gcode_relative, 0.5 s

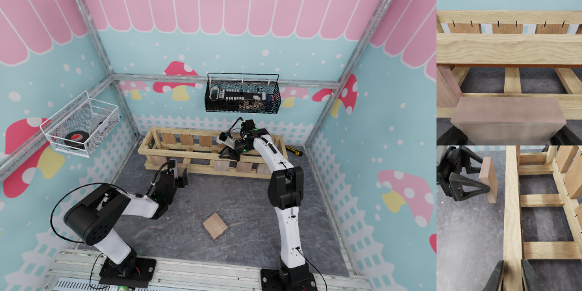R 458 -23 179, 0 82 -57, 100 -1 -1, 19. L 397 189 116, 97 0 -24, 0 -100 1, 77. Camera -105 -41 824, 70 4 -72, 7 -100 1

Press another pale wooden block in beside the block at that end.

T1 G91 G1 X0.0 Y0.0 Z0.0 A0.0 B0.0 C0.0 S0.0
T2 G91 G1 X8.8 Y5.1 Z-11.2 A1.9 B-2.1 C-0.5 S36.2
